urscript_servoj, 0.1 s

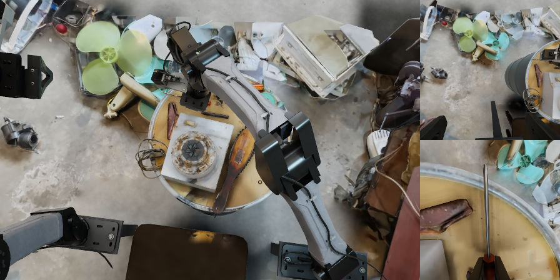R joints 43 144 128 -66 -4 -40, 375 60 25, 5 15 -99, 99 -14 3, 13. L joints 13 77 99 -85 7 11, 273 344 304, 45 -1 -89, 0 -100 2, 92. Camera 53 -21 822, 26 3 -97, 12 -99 0
servoj([0.7430, 2.5064, 2.2394, -1.1558, -0.0661, -0.6940]) # right
rq_move(218) # right
servoj([0.2182, 1.3461, 1.7231, -1.4823, 0.1227, 0.1923]) # left
rq_move(0) # left

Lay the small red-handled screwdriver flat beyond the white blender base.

servoj([0.7482, 2.5136, 2.2353, -1.1561, -0.0555, -0.6878]) # right
rq_move(255) # right
